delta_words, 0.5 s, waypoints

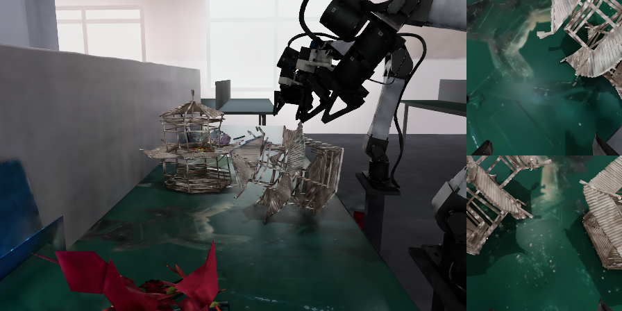R 164 114 1181, -45 75 -49, -80 -10 59, 72. L 162 76 740, -48 79 39, 72 10 68, 73. Camera 349, 0 20 98, 100 0 0

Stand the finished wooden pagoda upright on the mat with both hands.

R left 23 down 32 near 74 tipnear 1 ccw 37 tipleft 10 L right 17 down 16 away 72 tipaway 2 cw 24 tipleft 7 close 1
